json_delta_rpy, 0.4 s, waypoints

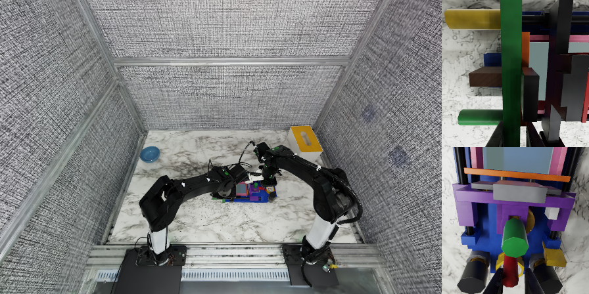R 294 -154 89, 1 2 -100, 100 4 1, 21. L 249 41 70, 23 -1 -97, -2 -100 0, 19. Camera -138 52 897, 64 0 -77, 0 -100 -1

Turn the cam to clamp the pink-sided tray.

{"right": {"position": {"x": 5.2, "y": 1.2, "z": -5.0}, "rotation": {"roll": -0.4, "pitch": 1.4, "yaw": 5.6}}, "left": {"position": {"x": 0.8, "y": 1.8, "z": -5.0}, "rotation": {"roll": 0.9, "pitch": 0.1, "yaw": 0.4}, "grip": 0.00}}
